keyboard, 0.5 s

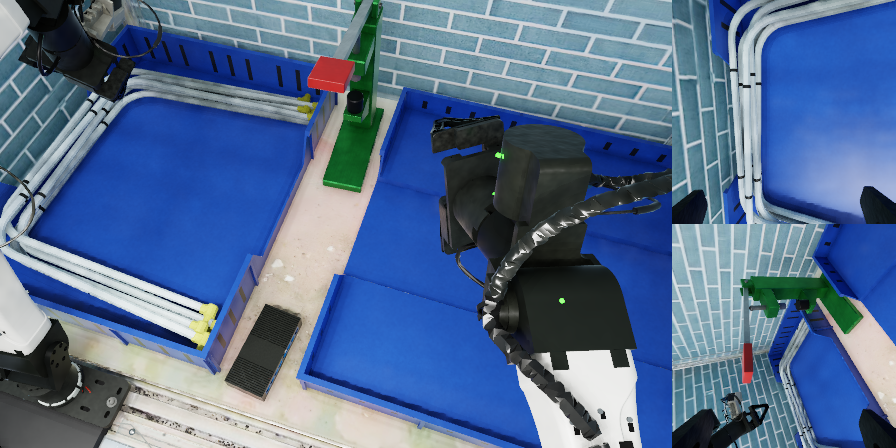R 118 451 354, -19 44 88, 17 89 -41, 94. L -386 546 602, -19 91 38, 91 31 -29, 93. Camera 800, -1 85 52, 100 1 0

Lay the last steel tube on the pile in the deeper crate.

-
